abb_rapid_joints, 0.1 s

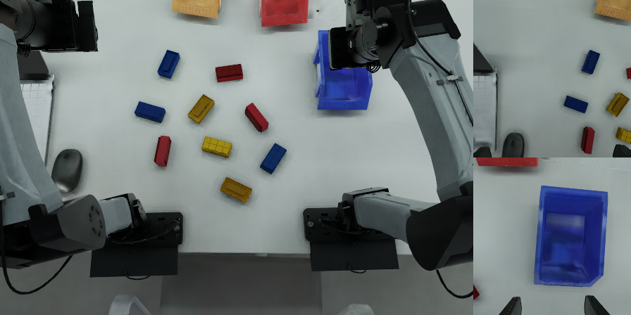R joints 9 73 70 -61 6 4, 298 -201 509, 45 -4 -89, 4 -100 7, 49. L joints 13 77 99 -85 5 10, 272 276 617, 46 2 -89, 2 -100 -1, 92. Camera -82 17 1105, 29 -1 -96, -3 -100 0
T_ROB_R: MoveAbsJ [8.8,73.3,70.1,-60.8,6.1,3.9], vmax, fine, tool0;
T_ROB_R: g_MoveTo 48.8;
T_ROB_L: MoveAbsJ [12.9,77.5,99.3,-85.0,5.0,10.4], vmax, fine, tool0;
T_ROB_L: g_MoveTo 92.2;

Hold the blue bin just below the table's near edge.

T_ROB_R: MoveAbsJ [16.5,77.5,63.2,-53.4,12.9,14.3], vmax, fine, tool0;
T_ROB_R: g_MoveTo 36.2;
